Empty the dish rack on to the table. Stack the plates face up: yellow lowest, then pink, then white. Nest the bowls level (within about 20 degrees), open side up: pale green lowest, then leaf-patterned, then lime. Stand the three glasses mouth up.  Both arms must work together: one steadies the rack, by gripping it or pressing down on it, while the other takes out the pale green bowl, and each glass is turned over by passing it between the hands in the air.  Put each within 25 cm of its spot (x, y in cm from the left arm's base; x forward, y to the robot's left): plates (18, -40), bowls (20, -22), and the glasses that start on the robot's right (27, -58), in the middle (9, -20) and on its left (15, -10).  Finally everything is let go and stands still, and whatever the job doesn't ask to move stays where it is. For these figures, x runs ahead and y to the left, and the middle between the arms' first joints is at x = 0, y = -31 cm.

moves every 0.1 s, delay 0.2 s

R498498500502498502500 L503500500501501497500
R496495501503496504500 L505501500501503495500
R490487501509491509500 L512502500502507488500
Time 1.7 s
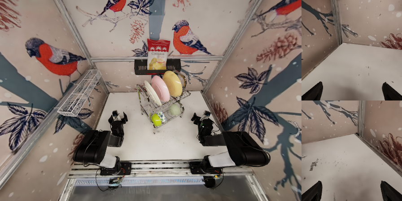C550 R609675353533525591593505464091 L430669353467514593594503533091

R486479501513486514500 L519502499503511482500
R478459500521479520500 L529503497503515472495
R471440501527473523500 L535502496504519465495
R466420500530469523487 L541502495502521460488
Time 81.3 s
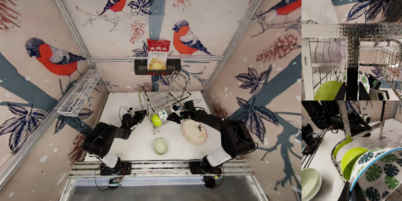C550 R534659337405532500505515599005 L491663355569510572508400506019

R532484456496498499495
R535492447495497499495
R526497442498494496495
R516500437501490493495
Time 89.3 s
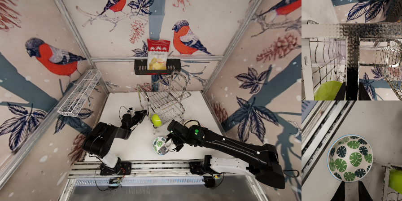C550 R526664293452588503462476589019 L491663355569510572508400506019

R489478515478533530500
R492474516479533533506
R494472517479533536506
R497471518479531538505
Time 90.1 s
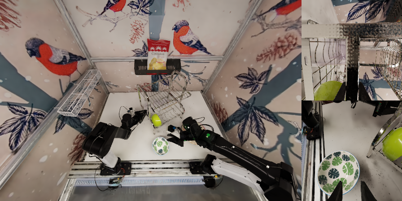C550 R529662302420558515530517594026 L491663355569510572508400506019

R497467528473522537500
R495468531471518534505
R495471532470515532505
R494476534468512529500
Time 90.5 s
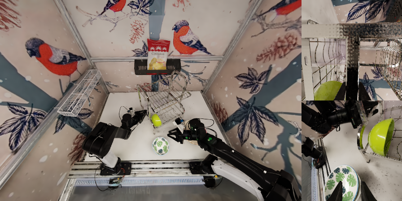C550 R531659310411539525544555571028 L491663355569510572508400506019

R494478534468510527500
R493481536469508525500
R493481538471507523500
R491480540474506522500
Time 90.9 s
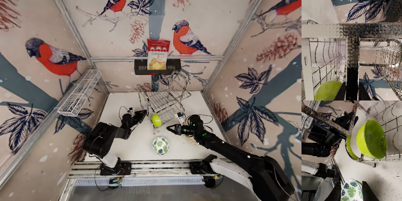C550 R530661320409532525539586533031 L491663355569510572508400506019

R490479541477505520500
R486484539480504518500
R484488537483503516500
R484487529490502513500
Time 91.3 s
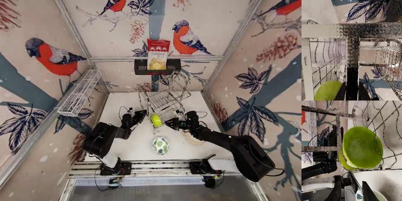C550 R527666333406527523525596492031 L491663355569510572508400506019

R485485522496501510500
R489479514503500508500
R492478511507500506500
R494479507508499505500
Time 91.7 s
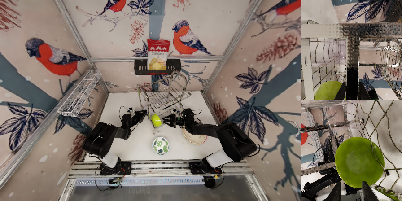C550 R525667338406524523519596478031 L491663355569510572508400506019

R495481505508499504500
R495482505509499504500
R495483505509499504500
R496484504508499503500
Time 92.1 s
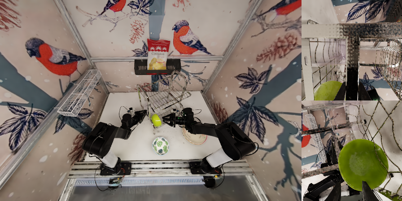C550 R524666339405522524517596478031 L491663355569510572508400506019

R497489503506499502500
R499494501503499501500
R499498500
hold
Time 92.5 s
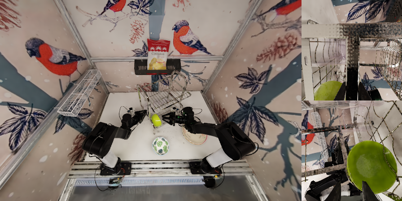C550 R523662340405519524515598484031 L491663355569510572508400506019

hold
hold
R496502502
R492502505
R485504508
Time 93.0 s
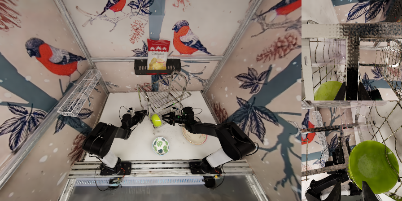C550 R523662340404518523515598484031 L491663355569510572508400506019

R482504511500500500500
R485504511
R488504511
R490503509500503500500
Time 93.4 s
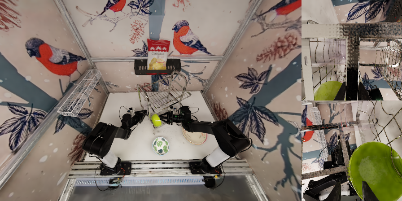C550 R517663342404518519515598486031 L491663355569510572508400506019

R491503509499504500500
R492503508499504499500
R495503508499504499500
R495503508499504499500
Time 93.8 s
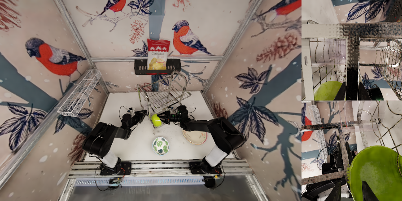C550 R513664343403518519515598487031 L491663355569510572508400506019

R495505508498504499500
R494505507498504499500
R496504506498504500500
R498503506499504500500
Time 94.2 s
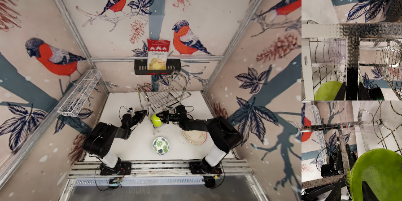C550 R511664343404518519516598487031 L491663355569510572508400506019

R499502505499503500500
R500501505499503500500
R501501504499503500500
R501501504499503500500
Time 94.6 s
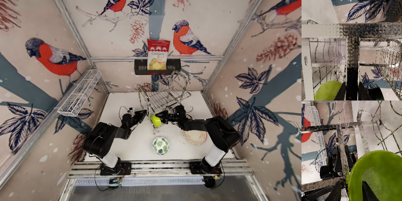C550 R511664344404518520515598486031 L491663355569510572508400506019

R501502504
R501502503
R500502501
hold
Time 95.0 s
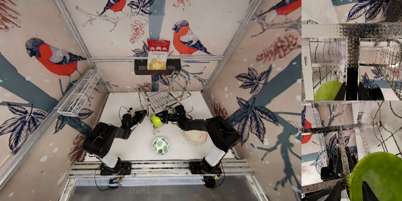C550 R511665345404518522515598485031 L491663355569510572508400506019

hold
hold
hold
R500500499500499499492
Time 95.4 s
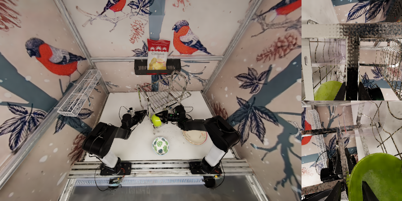C550 R511665345404518523515598485029 L491663355569510572508400506019

R500499500500499498492
R500499500501499498486
R500498500501499497490
R500497499502499498481
R500496499502499498486
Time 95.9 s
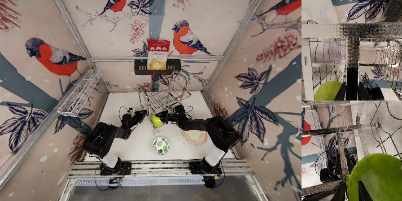C550 R511665345404519522516597484014 L491663355569510572508400506019

R501500494499498499494
R501500493499498499494
R501499494499498499494
R502499494498498501494
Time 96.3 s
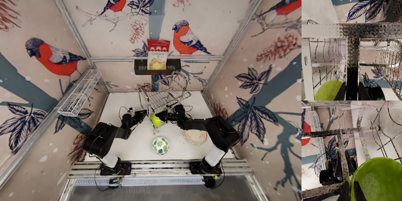C550 R510665347405520524517598487006 L491663355569510572508400506019

R502499495496498504494
R503498495495498507494
R503497495493498509494
R503498496492497511494
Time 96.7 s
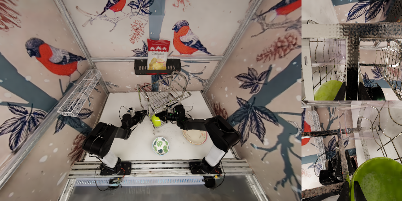C550 R511664346405519524516598487006 L491663355569510571508400506019

R501498495491496513494
R500498495491496514494
R500499496491496513494
R500495496493496511494
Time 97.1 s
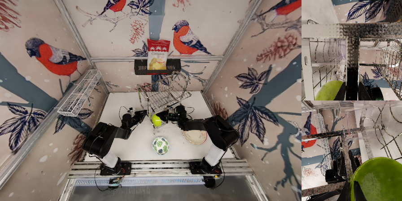C550 R512663347404512525507598481006 L491663355569510571508400506019

R499491495495496510494
R498486494498496507494
R497485494499496505494
R497484494500496504494
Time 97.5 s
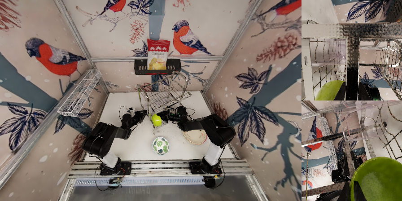C550 R513662348403507525500597475006 L491663355569510571508400506019

R497481494500496503494
R497482495500496503494
R497487496500497503494
R497492498500498502494
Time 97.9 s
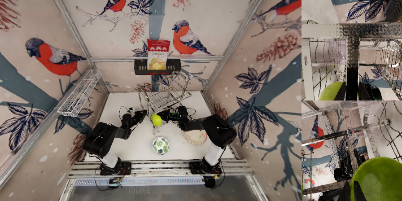C550 R513659346403506523500597475006 L491663355569510571508400506019

R497493500
R497493500
R497493500
R497493500
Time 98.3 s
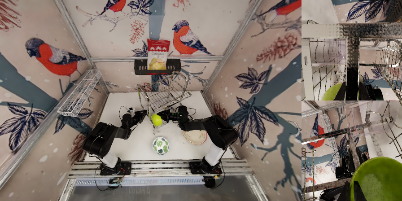C550 R513659346403506523500597475006 L491663355569510571508400506019

R498494500
R499495501
R499495501
R499495501
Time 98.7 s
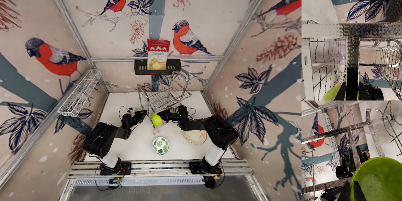C550 R512658346402505521499597474006 L491663355569510571508400506019

R499496501
R499496501
R499496501
R499496501
R500496501
R500497501
R500498500
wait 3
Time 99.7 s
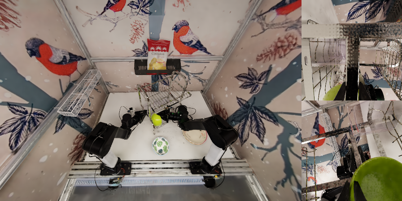C550 R512658346402504522499597475006 L491663355569510571508400506019

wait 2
R503495499
R506491499501500498494
R512481494502500495494
R517474490504500492494
R523473481505500489494
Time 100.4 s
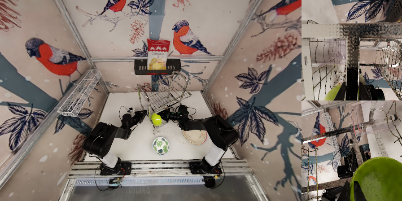C550 R513655346402504522499597476006 L491663355569510571508400506019

R527481475504500485494
R534498463502502483494
R540512453500503482494
R537524443501503481494
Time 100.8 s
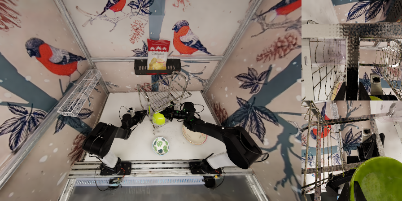C550 R519636334402507520505600492006 L491663355569510571508400506019

R530531440502503480494
R517534446510502476494
R506536450516501472494
R497539462521499467494 L500501500500500500514
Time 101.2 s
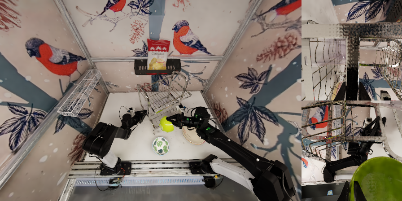C550 R526631312403514520516598508006 L491663355569510571508400506019

R494541473524498464494 L500500500500500500505
R491538485527497462494 L501500499500501500518
R490533490531495461494 L504496497501503499511
R489537492532493460494 L505495496502504499525
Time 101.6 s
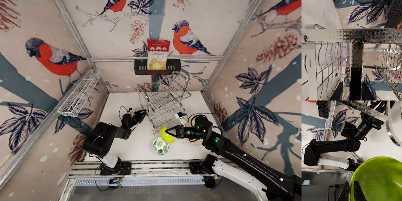C550 R521634298406530516533589532006 L490664356567512574509401508030

R489542493532492459494 L507492495503505499517
R492547493532491459494 L505489493504505498509
R494548493533490459494 L502488491505505498500
R498549493535490460494 L493487487505505498500
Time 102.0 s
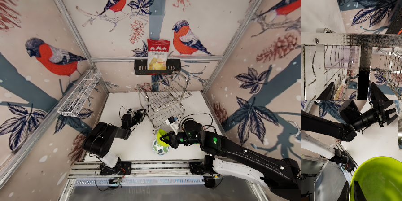C550 R512639290416552514548561562006 L489667357566515574510401511055

R500548494536490462494 L485484484506505498500
R504553497535491465494 L479485480505504498500
R507557501534493468494 L480485478505505499500
R511550508527497475494 L489483481507506499500
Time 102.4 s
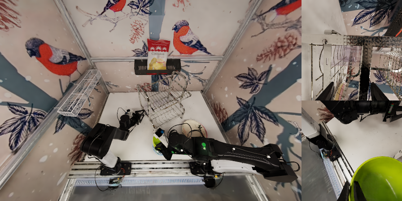C550 R506651280432571520547520586006 L481668353564516575509401513055

R514545513520500481494 L495482485507507499500
R515534518513503486494 L503483489507507499500
R513524517509504489494 L506483492507507499500
R511520514507503490494 L508483494507506499500
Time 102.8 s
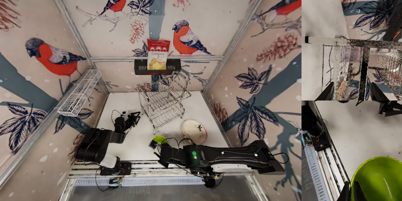C550 R507659279439574528544502590006 L477667350565515575508401513055

R512520512506503490494 L507484495507505499500
R512520512506503490494 L506484496507505499500
R512521511506503490494 L506483496507505499500
R512519510504502491494 L505484496507504499500
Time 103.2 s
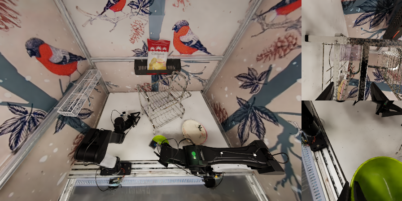C550 R507659280440574530545500589006 L477667349566515573508401513055

R510514507503502493494 L503486498506503500500
R507507504502501496494 L502492499504501500500
R505503502 L501497500
R504503501
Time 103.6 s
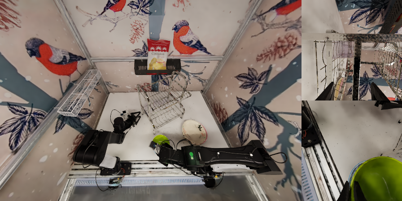C550 R509663281445576534545493589006 L479663348569510572508401507055

R502502500
hold
hold
hold
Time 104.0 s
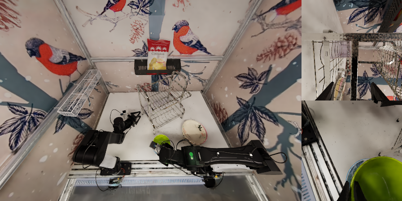C550 R510664282446577535545492589006 L479663348569510572508400506055

hold
R500506500
R499513500
R498519500
R495518501
R492514501499500503494
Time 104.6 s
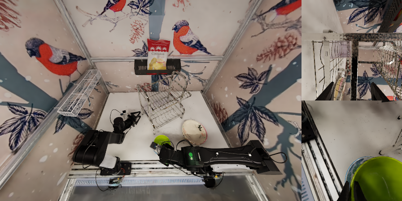C550 R511669282449579535545491589006 L479663348569510572508400506055

R491509501499500504494
R491506501499500505494
R491505500499500505494
R492505499499499504494
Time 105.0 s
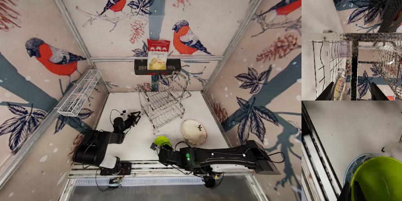C550 R511673282449579535546491588006 L479663348569510572508400506055

R493506499499499503494
R494507499499499503494
R495506499
R496504499498499502514
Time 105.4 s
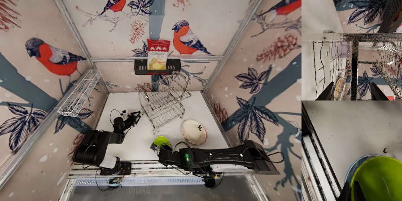C550 R510675282447577535546491588006 L478663348569510572508400506055

R497503499498500501514
R497502498498500501512
R497502497
R497502498
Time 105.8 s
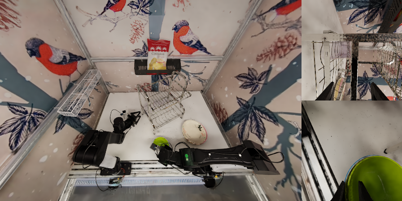C550 R510676283447577535546491588019 L478663348569510572508400506055

R497502498
R498501497
R499501498
hold
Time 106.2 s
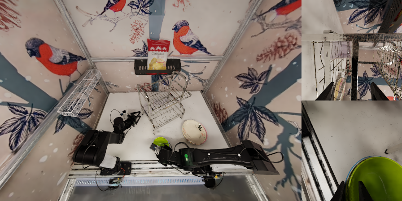C550 R509676282446577535546492589020 L478663348569510572508401506055

hold
hold
hold
hold
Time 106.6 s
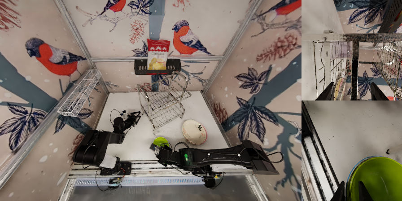C550 R509676282446577534546493589020 L478663348569510572508401506055

R502495499 L502498496499498500500
R504490498 L504496492499495500500
R508475496 L506491484499489501500
R512461493 L505487478498485501500
R510447508502503503500 L500489477496481501507
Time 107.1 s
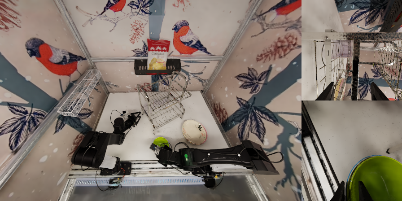C550 R511675282448578534546493588020 L481661345566511575509401507055

R509443522504506506500 L492494480494477501507
R511460546506511508506 L488504482490477502510
R513475563507514509506 L486509483487477503507
R517484570510514514511 L486510485485479505510
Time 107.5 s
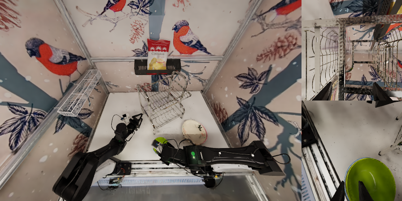C550 R512662287444574538552496585022 L484655337556510582508401506064

R518486567512512519508 L487510485485481506507
R521483556514510524511 L491504484486484508511
R520473550517509528507 L495496482487486508508
R519469543519506530511 L504491476489489510512
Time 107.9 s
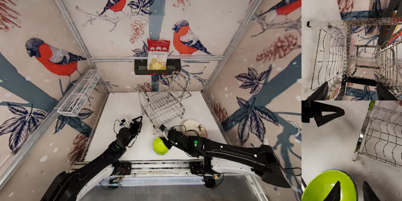C550 R522664310447565554570497571036 L483655330543521588512402518077

R519467540520505529507 L509491472491491512509
R519469539521504526511 L514494470494494513506
R519469540522503523507 L514497472497494513500
R520471546522503518509 L514498476501494512500
